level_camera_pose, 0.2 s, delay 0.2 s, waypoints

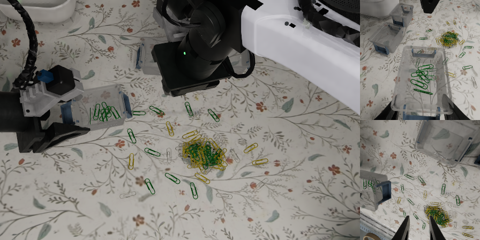R 21 590 279, -27 96 1, 90 25 35, 25. L -130 629 247, 78 58 22, 27 -1 -96, 56. Camera 704, 4 93 36, 100 -5 0
R505648320473596501590525535025 L468657312578558522527499404056

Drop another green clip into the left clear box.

R520658321493600507580501559026 L468657312578559522527499404014
